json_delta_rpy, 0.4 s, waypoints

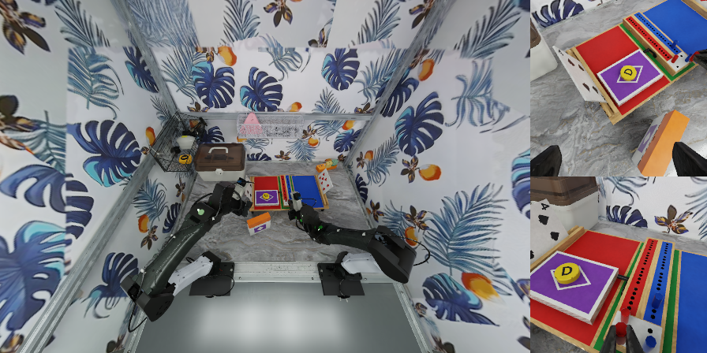R 305 -77 152, 86 39 -32, 41 -91 1, 9. L 247 161 270, 63 -37 -68, -50 -86 0, 89. Camera -122 62 899, 63 0 -78, 0 -100 1

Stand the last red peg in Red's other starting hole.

{"right": {"position": {"x": 9.0, "y": 6.5, "z": -5.8}, "rotation": {"roll": 3.9, "pitch": -5.0, "yaw": -0.6}, "grip": 0.00}, "left": {"position": {"x": -0.1, "y": -0.3, "z": -0.1}, "rotation": {"roll": 0.1, "pitch": 0.1, "yaw": 0.0}, "grip": 0.98}}
